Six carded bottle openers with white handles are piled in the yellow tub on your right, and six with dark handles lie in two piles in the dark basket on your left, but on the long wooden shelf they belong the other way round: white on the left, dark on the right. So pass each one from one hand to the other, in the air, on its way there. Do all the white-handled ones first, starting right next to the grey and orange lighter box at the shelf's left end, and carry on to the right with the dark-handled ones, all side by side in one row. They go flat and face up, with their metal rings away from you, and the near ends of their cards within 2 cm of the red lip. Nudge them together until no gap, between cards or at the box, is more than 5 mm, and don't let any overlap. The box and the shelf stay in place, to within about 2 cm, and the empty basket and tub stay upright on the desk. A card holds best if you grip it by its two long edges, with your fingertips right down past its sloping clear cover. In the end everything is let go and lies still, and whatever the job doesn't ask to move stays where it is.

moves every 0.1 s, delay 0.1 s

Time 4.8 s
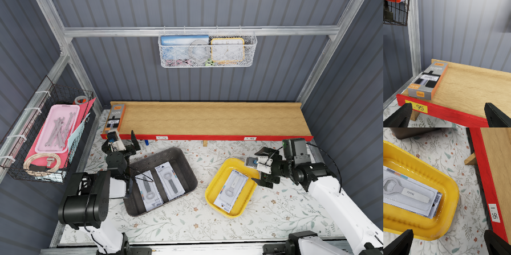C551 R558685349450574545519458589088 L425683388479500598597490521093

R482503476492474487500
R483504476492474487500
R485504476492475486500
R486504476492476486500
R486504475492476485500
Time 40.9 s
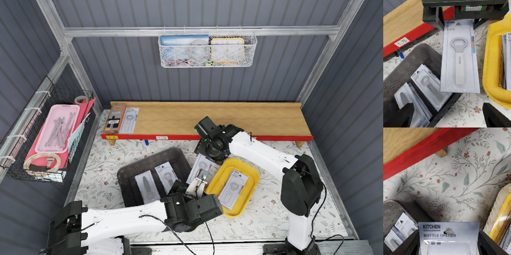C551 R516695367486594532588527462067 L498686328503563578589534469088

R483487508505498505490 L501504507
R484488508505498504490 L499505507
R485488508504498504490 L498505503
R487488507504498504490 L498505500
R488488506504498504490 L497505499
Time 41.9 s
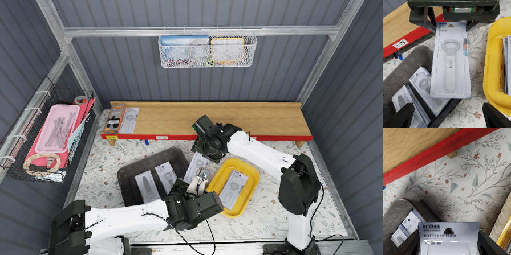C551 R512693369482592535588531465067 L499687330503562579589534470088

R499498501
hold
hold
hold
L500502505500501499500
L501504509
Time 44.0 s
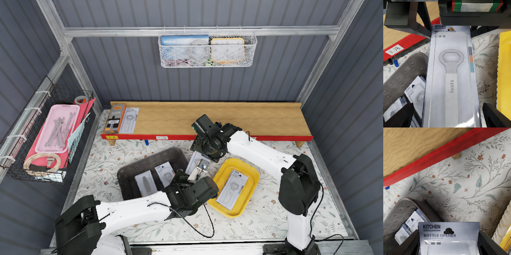C551 R511692370481591536588532465067 L499693342504561579589534469088

L503505500
L502504500
L502503500
hold
hold
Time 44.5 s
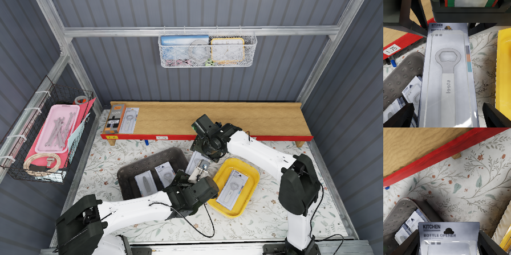C551 R511692370481591536588532465067 L500694342505562578589533468088

hold
hold
L500499500500500500465
L500499500500500500465
L500499500500500500481
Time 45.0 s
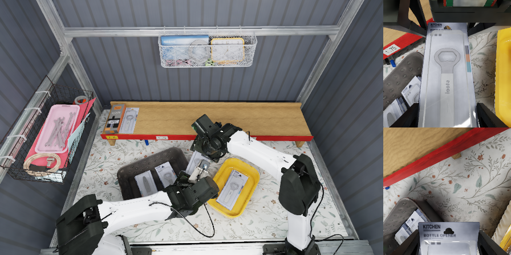C551 R511692370481591536588532465067 L500694342505562578589533468070

L500500500500500500487
L500500500500500500487
L500500500500500500487
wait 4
R500499500500500500521
R500499500500500500521
R502493499500500500515
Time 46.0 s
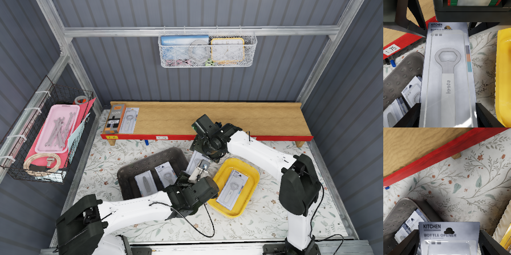C551 R512692369481591536588532465079 L500694342505562578589533468068

R504488498
R507485497 L497499504
R508481498499500499500 L494498507500499499490
R513483501499501498500 L486496518500498498490
R518487503498502497500 L480494526500498497490
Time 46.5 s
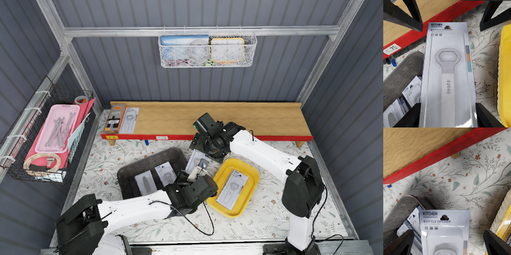C551 R513688368480591536588533465086 L498694343504563578589533469068

R517493503498502497500 L485492521500499496490
R521498505498502496500 L486488522501500494490
R523500506498501496500 L487486525501500493490
R527501508497501495500 L481486532501499493490
R523502506497501495500 L487487525502499494490
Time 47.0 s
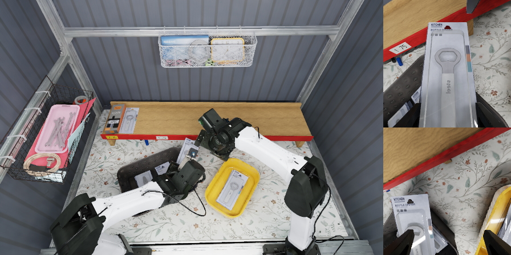C551 R519686369484592535587530462086 L489695354500565576591531473068

R522505504497501495500 L490485525502500493490
R520506503497500495500 L490483528502500492490
R523507504497501494500 L485481535502499491490
R521507503496501494500 L490480531503499492490
R520508501496500494500 L494481531504500492490
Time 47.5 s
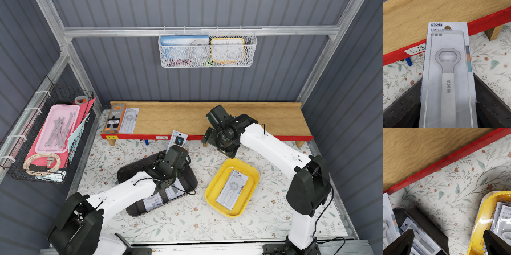C551 R526686372488593533587526458086 L478694364498567574594526480068

R519509499496500494500 L492484533503500492490
R521510500496501494500 L486483538502499491490
R518510499497501494500 L490482533503499492490
R518509497497501494500 L492481532503500492490
R518508496497500494500 L491482534503500492490
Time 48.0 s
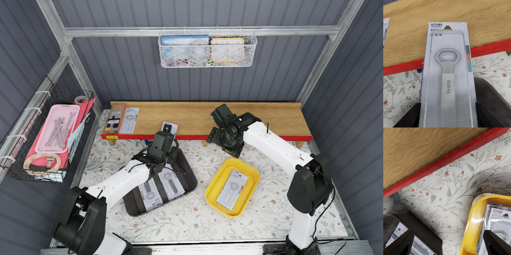C551 R531688372491595531587523455086 L470692376498569573597519485068

R521508496497501494500 L486483539502499492490
R519507497497501494500 L488485532503499493490
R519508495497501493500 L489486530502499494490
R519509493497501493500 L489486530502500493490
R521510490497502493500 L483485538502498493490
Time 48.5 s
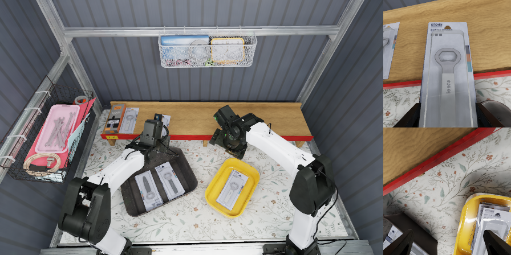C551 R535689371494596528586520453086 L462690387499569572599512490068

R519508492497502493500 L486486530502499494490
R520508490497502493500 L487489529501500495490
R521510487497503492500 L487492529501500495490
R522511485496504492500 L486492530501500495490
R522511481496505492500 L483496529501499495490
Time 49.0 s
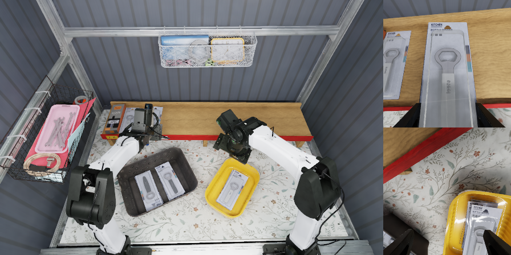C551 R540692366498597526586514452086 L453689400499570572600506496068

R522511478496505491500 L483499527501500495490
R522512472495505491500 L487505522501501495490
R520511472495505491500 L491508516502501496490
R516510474496505491500 L496507511503502497490
R511508482497503493500 L502499511504502498490
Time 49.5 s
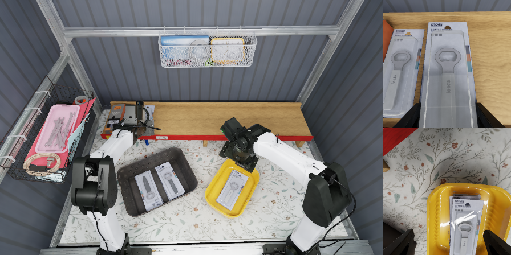C551 R546694358505597522584508447086 L445694406498572569600502500068

R510508484497503493500 L502501509504502498490
R510507486497502493500 L501505507504502499490
R510507485497502493500 L500506506504502499490
R510507485497501493500 L500506505503502499490
R510506488497501494500 L501503506503502499490
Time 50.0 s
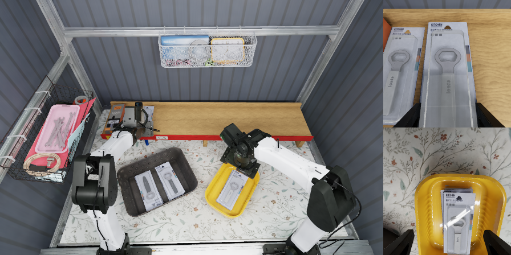C551 R547696352508598520583505444086 L444696407499572570600501500068

R509506489497501494500 L502502507504502499490
R508505490498501494500 L501503506504502499490
R509506489497501494500 L501506505503502499490
R508505490498501494500 L501504505503502499490
R508504493498501494500 L502500506503502499490
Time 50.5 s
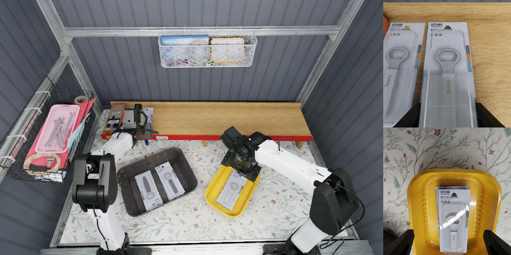C551 R548697350509598519582503443086 L443699407499571570600501500068

R507504494498500495500 L503498506503502499490
R507504495498500495500 L503498505503502499490
R507504495498500495500 L503498505503502500490
R507504496498500495500 L503498505502502500490
R506504496498500495500 L503499504
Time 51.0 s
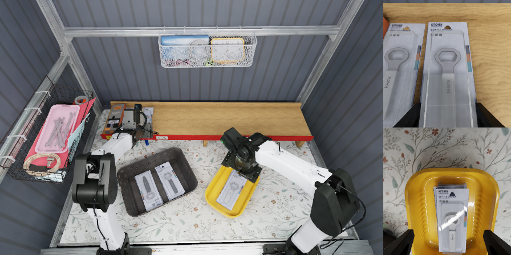C551 R549697349510598519582503443086 L443699408500571571600501500068

R505504497498500496500 L503499503
R503504497498500497500 L502498502
R502504499 L501498501
R500503499
R499503500
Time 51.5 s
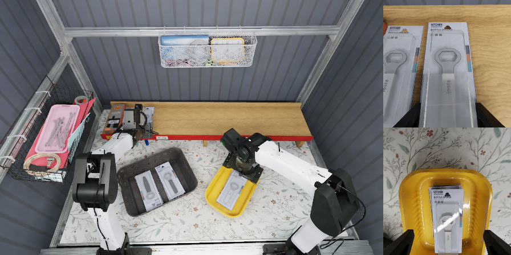C551 R550697348513597518582499443086 L443699409501570572600500498068

R499503500
R499502501
hold
hold
hold
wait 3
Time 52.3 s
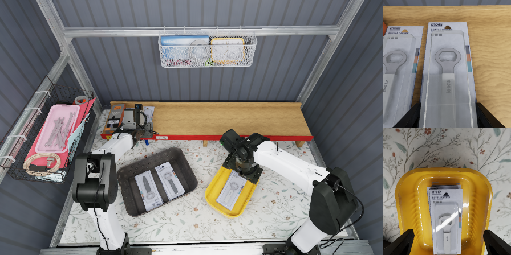C551 R550698348515597517582498443086 L443699409501570572600500498068

hold
hold
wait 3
R499502503 L500500500501500500514
R500506504 L500500500501500500508
R501515507 L501497503501500503505
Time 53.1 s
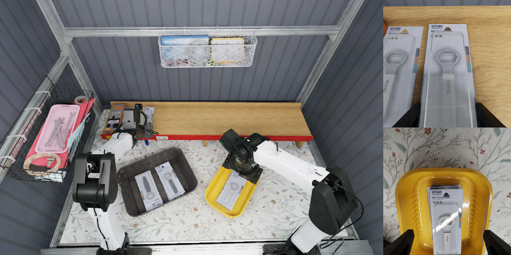C551 R550698348514597517582498443086 L443699409501570572600500498074

R503522508500499501500 L502495505500500506500
R504531507 L502493512500500510500
R506535509 L504494516500500514500
R504532509 L504500519498499515500
R502526509 L502506520497499515500
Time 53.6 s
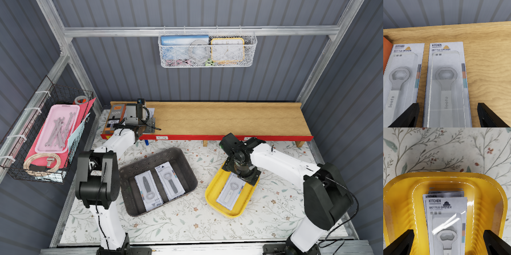C551 R551707349515598516582496443086 L444694414497567574600508497075

R500516507502498502500 L499508513496498511500
R500514506502498502500 L496509509496498509500
R501515505 L496509507496498506500
R503515504 L494507506497498505500
R504515504 L491507503497499503500
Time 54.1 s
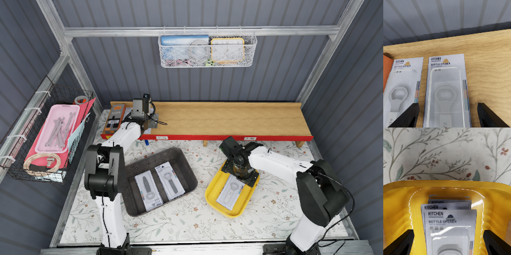C551 R551714351514597518583498444086 L445695422490566574598518497075

R503510503 L489508498497499503500
R503506502 L487507497497499502500
R502503500 L488507497
R503503499 L487507497
R503503499 L487507497
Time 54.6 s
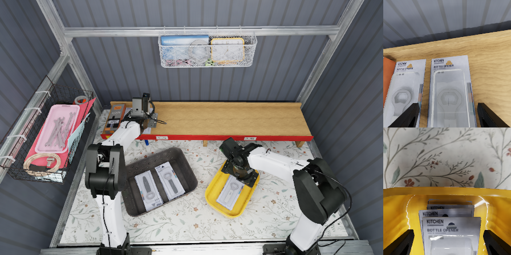C551 R551716352514597518583499444086 L443695422488567574598520497075

R504503499 L489507497
R503503499 L489507497
R502502499 L492507497
L494507497
L495506497
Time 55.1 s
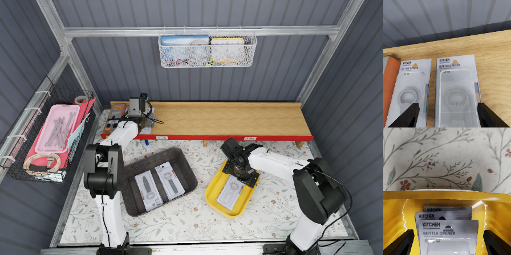C551 R552717352514597517583498444086 L441695423488567573598520497075

L494506497
L495506497
L496506497
L498506497
L499506497
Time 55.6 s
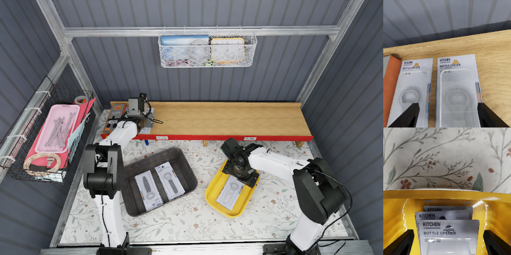C551 R552717352514598517583498444086 L440695423488567573598520497075

L499505497
L499505497
L499505498
L499504498
L499504498
L499504498
L499504499
L499503499
L499503499
L499503499
L499503499
L499502499
L499502499
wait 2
L498501499
L497501499
L496501499
L495501500
L495501500
L494501499
